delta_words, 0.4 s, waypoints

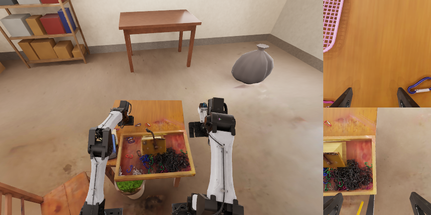R 188 574 400, -3 88 48, 100 1 4, 95. L -259 858 668, -3 92 38, 100 1 7, 64. Camera 876, 0 72 70, 100 0 0

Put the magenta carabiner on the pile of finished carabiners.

R right 0 L left 20 up 18 near 5 tipnear 2 ccw 8 close 14
